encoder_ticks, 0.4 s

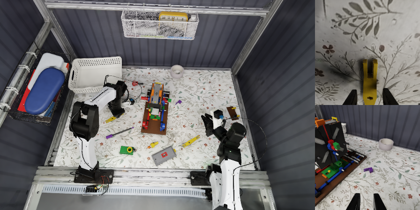R joints -18 37 22 -5 -45 -15, 270 -263 200, 84 48 -25, 49 -87 -1, 19. L joints -15 119 88 -66 -8 42, 354 229 29, -8 15 -99, -84 -54 -1, 34. Camera -100 -15 981, 48 -1 -88, 2 -100 2
1841,2473,2293,1996,1539,1881,19,1874,3404,3047,1303,1956,2526,34

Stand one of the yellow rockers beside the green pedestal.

1841,2473,2293,1996,1539,1881,17,1884,3412,3013,1333,1956,2527,34
